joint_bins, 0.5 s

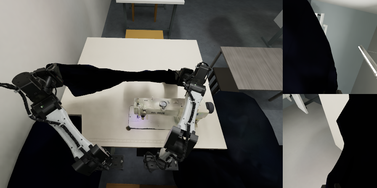R joints -23 93 92 -33 -39 93, 453 -243 334, 84 33 -43, -52 26 -81, 9. L joints 46 77 92 -23 40 -97, 345 361 482, 99 9 -10, 8 21 97, 8. Camera -83 -32 953, 52 0 -85, 2 -100 2

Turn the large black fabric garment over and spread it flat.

124 121 130 136 127 142 0 123 129 148 130 117 122 0
